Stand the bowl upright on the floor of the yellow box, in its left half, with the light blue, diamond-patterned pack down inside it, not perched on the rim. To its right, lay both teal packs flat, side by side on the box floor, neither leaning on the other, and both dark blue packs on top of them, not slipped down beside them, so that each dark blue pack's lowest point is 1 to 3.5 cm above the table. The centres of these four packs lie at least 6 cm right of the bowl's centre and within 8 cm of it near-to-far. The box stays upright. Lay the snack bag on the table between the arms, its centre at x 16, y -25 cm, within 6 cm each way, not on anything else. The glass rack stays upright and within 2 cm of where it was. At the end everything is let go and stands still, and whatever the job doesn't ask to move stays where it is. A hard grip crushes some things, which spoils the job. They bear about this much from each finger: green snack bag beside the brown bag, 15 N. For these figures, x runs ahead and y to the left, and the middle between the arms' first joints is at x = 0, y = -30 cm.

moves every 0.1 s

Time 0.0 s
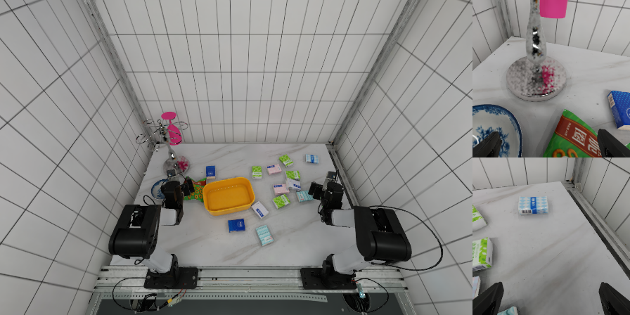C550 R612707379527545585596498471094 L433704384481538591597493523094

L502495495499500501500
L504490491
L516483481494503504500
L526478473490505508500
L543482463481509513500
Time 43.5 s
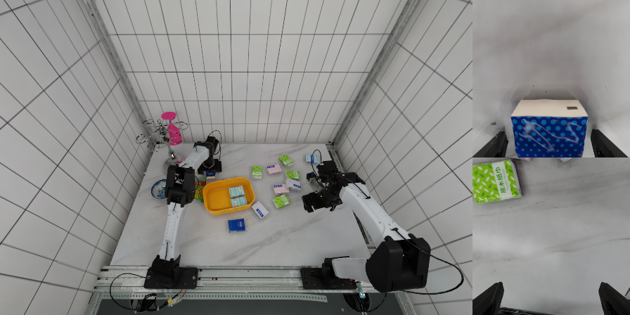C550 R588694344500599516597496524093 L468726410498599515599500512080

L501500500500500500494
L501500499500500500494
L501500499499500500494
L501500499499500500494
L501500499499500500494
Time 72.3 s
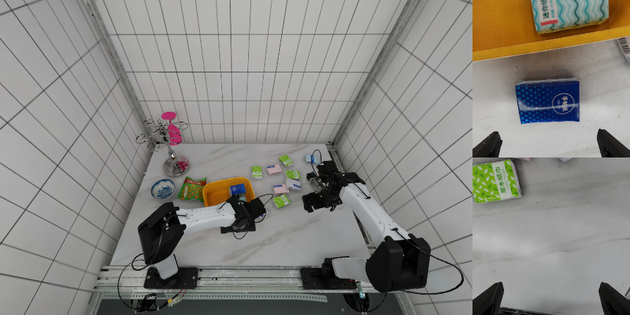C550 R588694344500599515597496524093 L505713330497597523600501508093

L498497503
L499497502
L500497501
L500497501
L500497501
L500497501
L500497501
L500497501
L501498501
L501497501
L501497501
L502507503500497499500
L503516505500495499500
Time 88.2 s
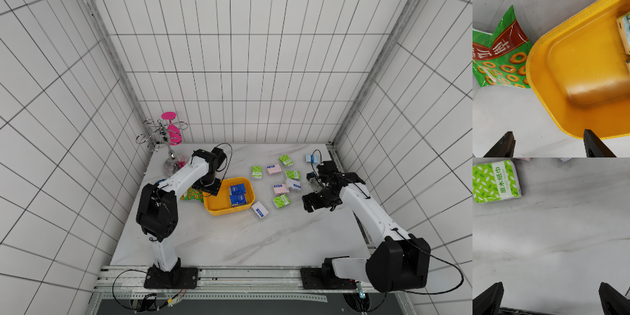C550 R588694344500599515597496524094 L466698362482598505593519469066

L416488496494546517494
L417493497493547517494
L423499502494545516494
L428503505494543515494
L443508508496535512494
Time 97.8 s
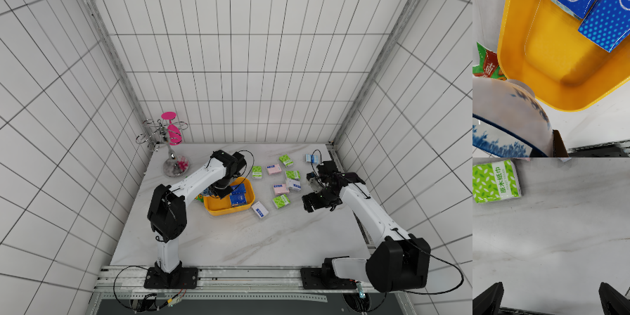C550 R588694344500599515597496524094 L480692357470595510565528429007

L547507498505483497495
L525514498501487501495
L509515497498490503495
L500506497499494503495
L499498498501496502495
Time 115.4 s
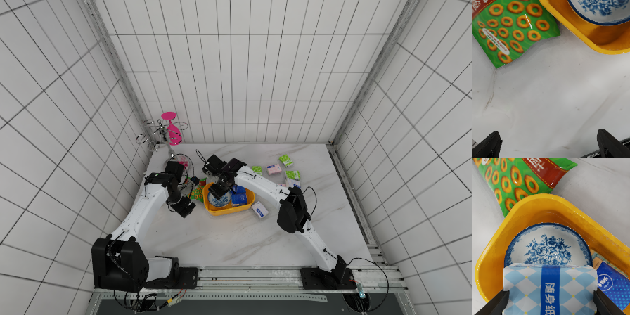C550 R484701367476595521566500575069 L446694344500599516579510440093

R493502502
R493503502
R493504502
R493504502
R493504502
R493504502
R493504502
R493504502
R494504501
R496503500
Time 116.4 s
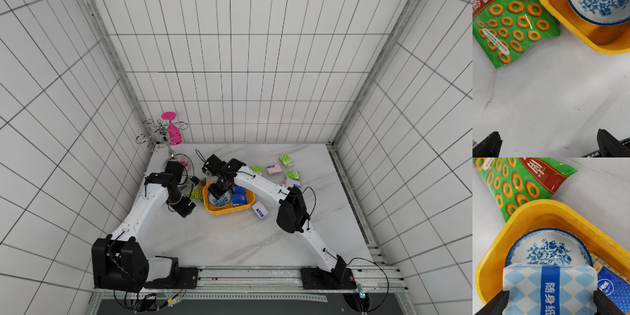C550 R483702367475594522566500575069 L446694344500599516579510440093

R497501499
R498501499
R499501499
R499501499
R499501499
R499501499
R499501499
R499501499
R499501499
R499501499
R499502499
R499501499
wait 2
R497506498
R494511497
R493523497
R494535496499500498500
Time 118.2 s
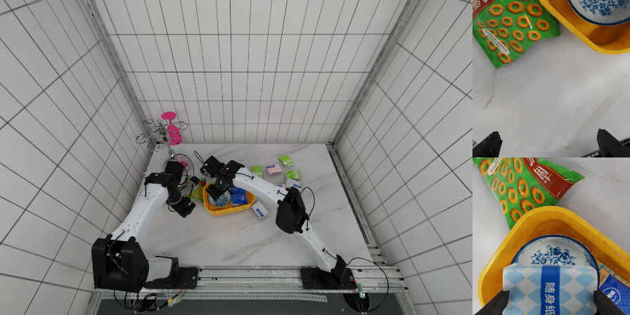C550 R481705367473594522565501576069 L446694344500599516579510440093

R498538497499500497500
R499533500
R500524501
R500518502
R501513501
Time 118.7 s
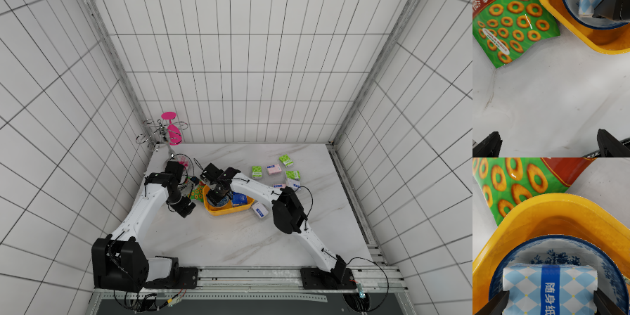C550 R480715366474594521565501576069 L446694344500599516579510440093

R501509500
R502506500
R502504500
R503505499
R503505499
R503505499
R503505499
R503505499
R503505499
R504505499
R503505499
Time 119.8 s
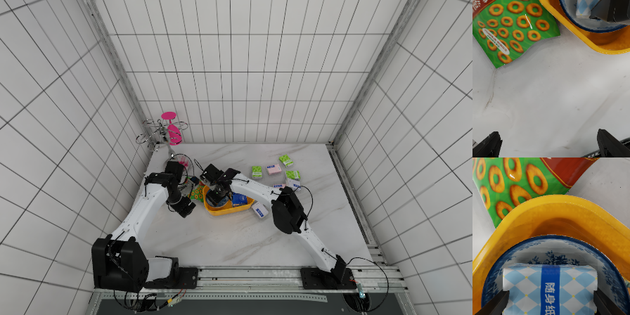C550 R479716367474594522565501576069 L446694344500599516579510440093

R503504499
R503503499
R503503499
R503503499
R503503499
R503504499
R503503499
R503503499
R503503499
R503503499
R503503499
R503503499
R503502499
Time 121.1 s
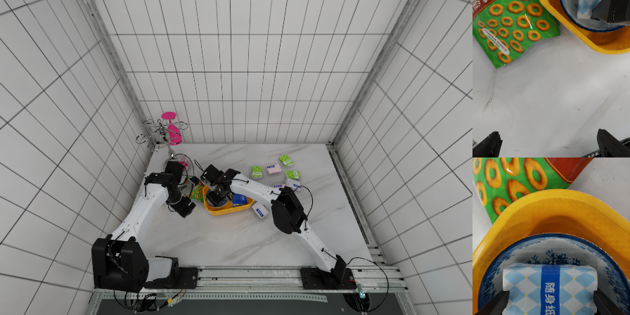C550 R480716366474594521565501576069 L446694344500599516579510440093

hold
hold
hold
hold
R501499500500501500514
R501499500500501500514
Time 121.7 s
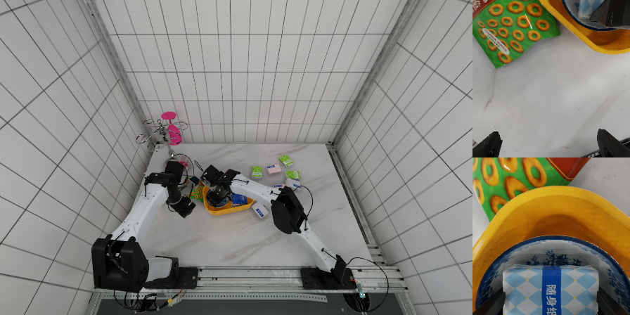C550 R480717366475594522565500576077 L446694344500599516579510440093

R501498500500500500509
R501499499
R502499498
R501499498
R501491498
R501483498
R510465497499500499500
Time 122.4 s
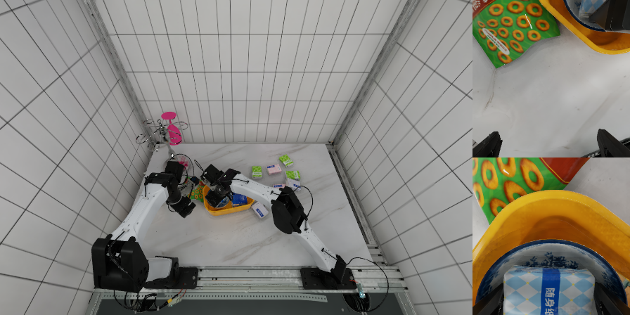C550 R480716367475594522566500576082 L446694344500599516579510440093

R517450496
R542445490498502497500
R562437488498503497500
R579436486499504498500
R586443489500504498500
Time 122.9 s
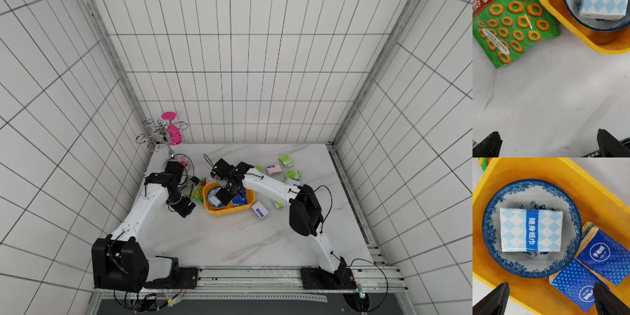C550 R498701361481596519568499573082 L446694344500599516579510440093

R588458488500504497505
R586469486499503496505
R586477484499502495500
R586478483499501495500
R586482482499501496500
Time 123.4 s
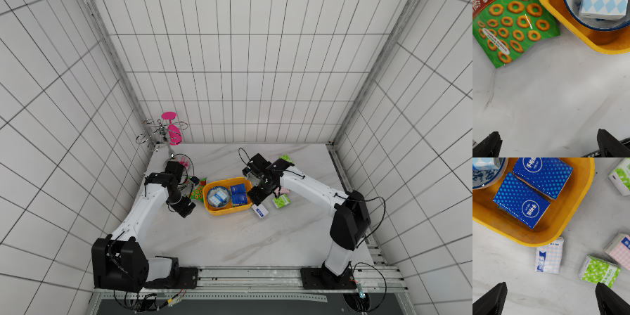C550 R533692356488598518574496567087 L446694344500599516579510440093

R587487482499501495500
R587494481499501495500
R586499480498500494500
R583501479498499494506
R579501480499498495506
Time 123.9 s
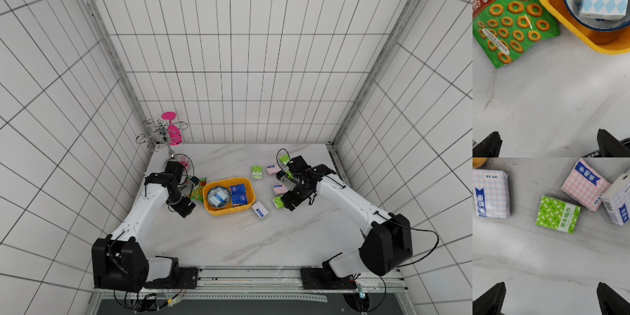C550 R568693349497598517579492561091 L446694344500599516579510440093

R567500482499497495500 L502501507501498499492
R557500483499496496500 L504501514502496499492
R539499487499495497500 L509502532504492498482
R528499488499495498500 L513503548506488497482
R514497491499495499500 L518503565510485495482
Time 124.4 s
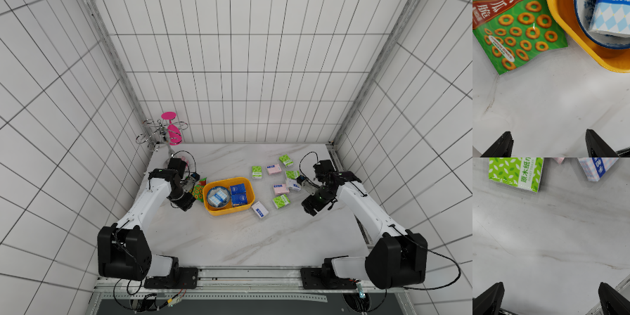C550 R588695346502599516579489560092 L447696351500599516584509446068

R507495493500496500500 L521504573513484494482
R502495494500496500500 L521508567512486495482
R502495494 L519512559510489496482
R502495494 L516512543507493497482
R502495494 L513510533506495498486
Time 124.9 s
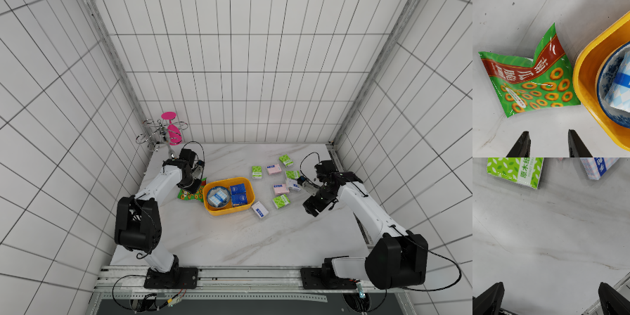C550 R588695345502599516578489562092 L453701369502597523590508457037

R502495494 L509504523505497499493
R502495494 L508500517505498499500
R501495494 L506498514504499500500
R501497495 L505498512504500500500
R500499497 L505498511503500500500
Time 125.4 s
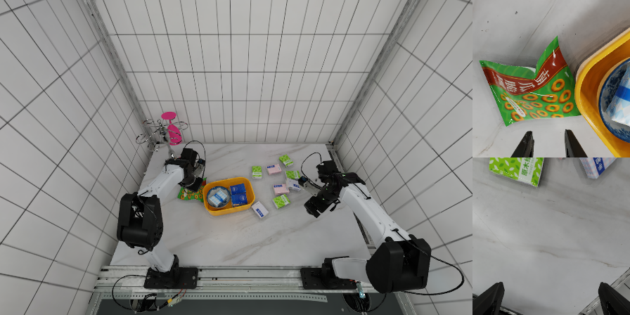C550 R589693344502599517577488563092 L454703372502597525591508460031

L505498510
L505499510
L505499510
L505499509
L505499509
L505499510
L505499509
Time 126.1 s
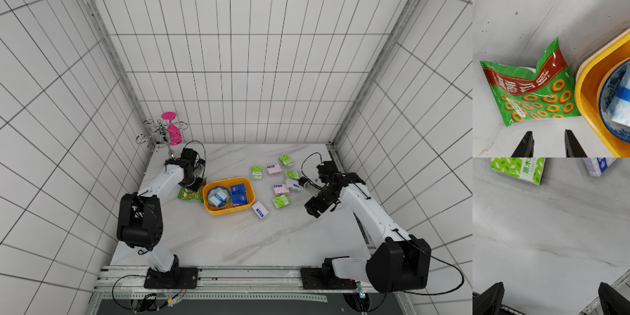C550 R589694344501599516577489563092 L454703373502597525591508460031

L505499509
L505499509
L505499510
L505499510
L504499509
L503499507
L503499506
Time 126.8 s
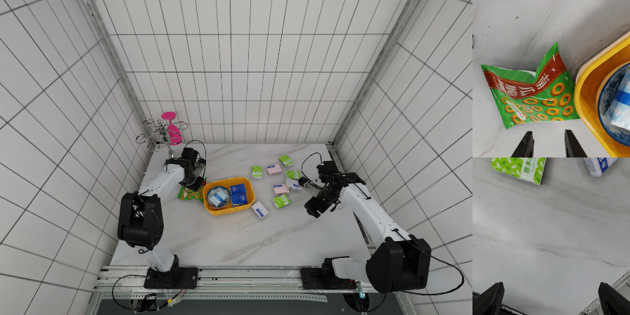C550 R589694344501599516577489563092 L455703374502597526591509460031

L502499505
L501500503
L500500503
L500500502
L500500502
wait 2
L498502508501499501500
L496503514501497502500
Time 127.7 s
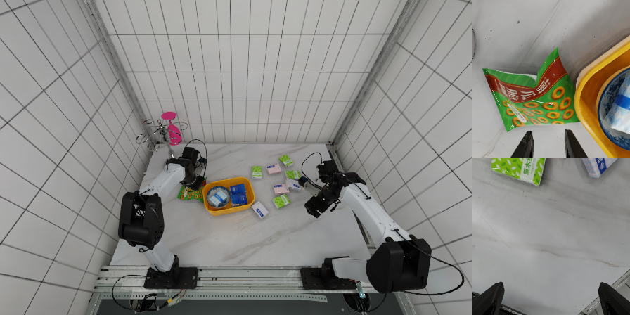C550 R589693344501599516577489563092 L455703375502596527591509460031

L491506528501495503500
L486508538502493504500
L484514545502492505500
L481520545503491505500
L484527536502493504500
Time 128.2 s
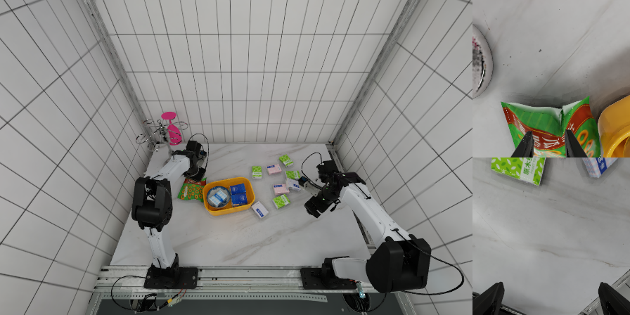C550 R589693344501599516577489563092 L453708391496596528593514466031

L489531527502495503500
L493526517501497502500
L495519513502498501500
L495509508
L495504504502498500500
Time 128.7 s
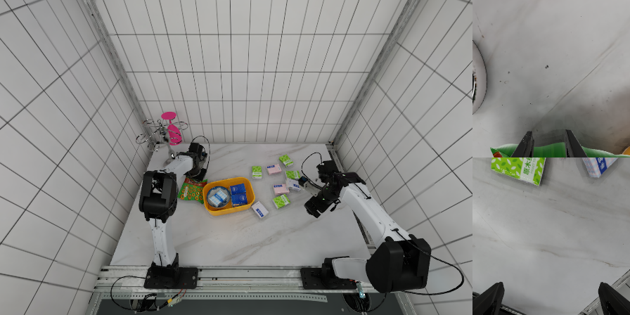C550 R589693344501599516577489563092 L452717396493595529593516468031

L494503501
L494503498
L494504497
L494504497
L494504497
L494504497
L494504497
L494504497
L495504496
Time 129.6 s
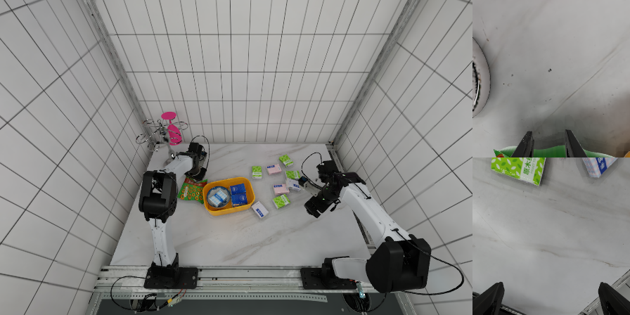C550 R589693344501599516577489563092 L452717397493595530594517469031

L496504496
L498503496
L499502497
L499502498
L499502498
L499502498
L499502498
L499502498
L499502498
L499502498
hold
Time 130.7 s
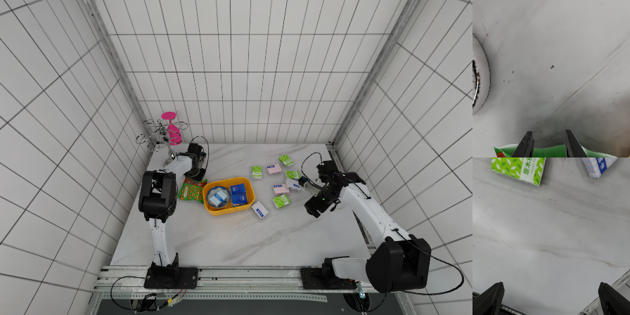C550 R589693344501599516577489563092 L451718396493595529594517470031

hold
L499499493
L498499486500501499500
L494498472499501498500
L492490465501501496500
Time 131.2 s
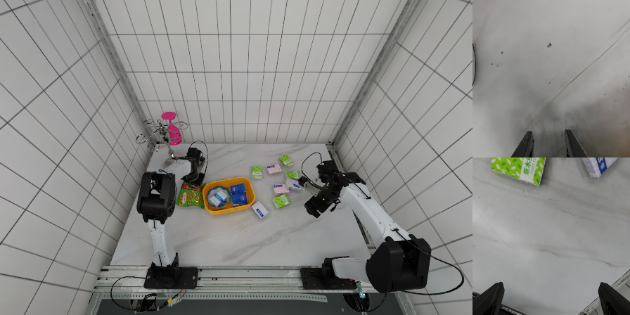C550 R589693344501599516577489563092 L448722389492596525594516470031

L492483463503501495500
L493482465504502494500
L495484466504503494500
L496488465503504494500
L496489463503504494500
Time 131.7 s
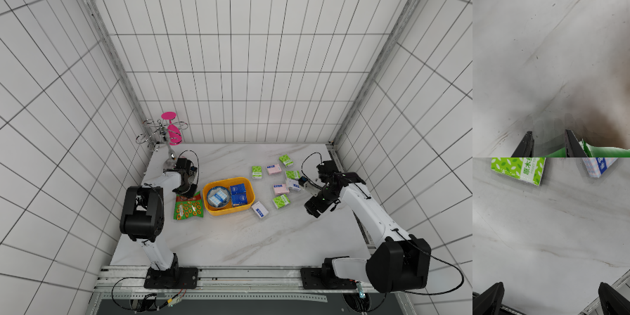C550 R589693344501599516577489563092 L442720372495597524595512473031

L496490463503504493500
L495490463503504493500
L496490464502504493500
L497491467502505494500
L499492469501505494500
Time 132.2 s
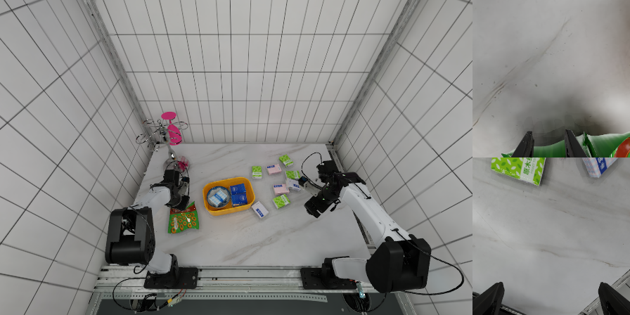C550 R589693344501599516577489563092 L438718357499597525596507474031

L501494473501505495500
L503495477500505495500
L506488490500505496500
L508480501500505497500
L510467497497503497508
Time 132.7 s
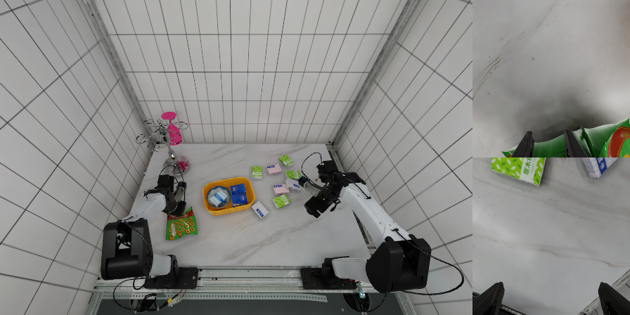C550 R589693344501599516577489563092 L436717350502597524596505473031

L512455492495500497508
L513459472490497498519
L514469453486495498515
L512481449485496499514
L508487455486496499506
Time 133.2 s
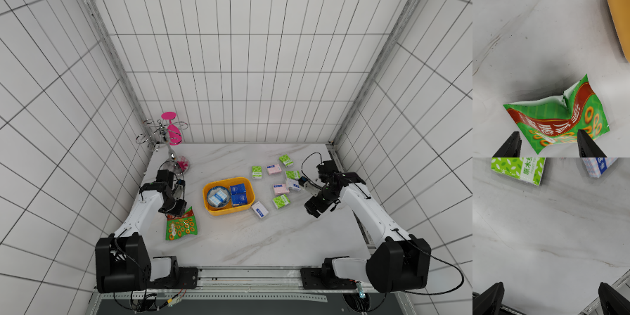C550 R589693344501599516577489563092 L439705343503599516597501476055

L506491472491498500500
L504492484495499500500
L504492492
L504492496
L504492497
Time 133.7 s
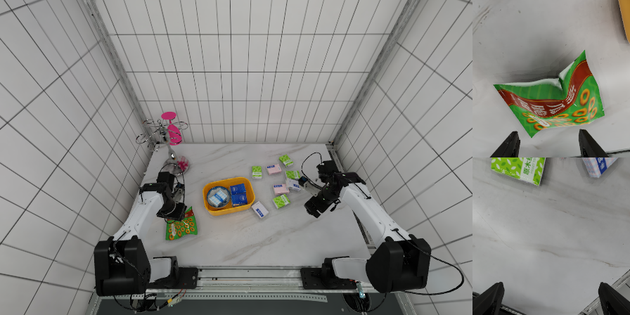C550 R589693344501599516577489563092 L439705337502600508598500480058

L504492498
L504492499
L504492499
L504492499
L504492498
L504492499
L503492499
L503493500
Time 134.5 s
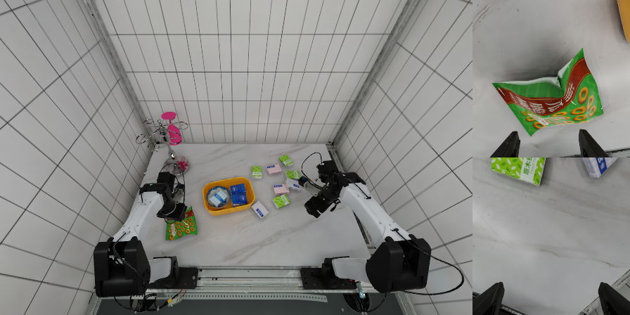C550 R589693344501599516577489563092 L440704336502600508598500479058

L502493500
L502493501
L503493501
L503493501
L502493501
L502493501
L502493501
L502493501
L502493501
L502494501
L502496500
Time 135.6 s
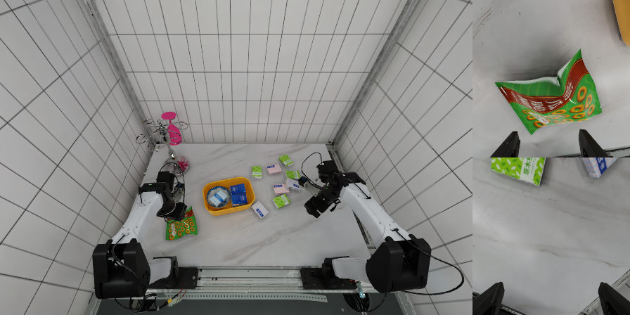C550 R589693344501599516577489563092 L440703337502600509598500479058

L502499500
hold
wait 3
L505501505498498500500
L510501511496496500500
L520504523490490501500
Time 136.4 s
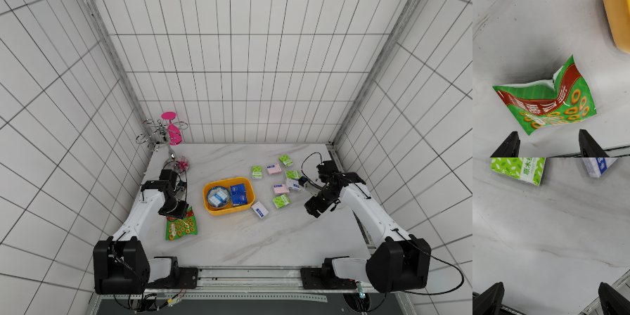C550 R589693344501599516577489563092 L443702339502600507598499479058

L527508531486485502500
L523525525487484502500
L515541513490485502500
L504544499493489502500
L500542497496493502500
